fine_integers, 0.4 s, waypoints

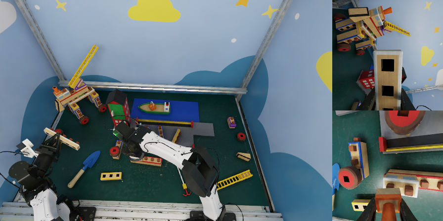R 258 65 109, 24 22 -95, -6 -97 -24, 30. L 258 375 217, 99 -13 4, -7 -25 97, 31. Camera -115 -76 901, 62 -1 -78, 3 -100 3
25848,6549,10863,-28853,1345,-3355,3042,25790,37550,21701,14059,9435,13227,3104

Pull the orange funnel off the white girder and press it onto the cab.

25228,6284,10009,-29178,1445,-3172,0,25789,37549,21711,14054,9435,13226,0
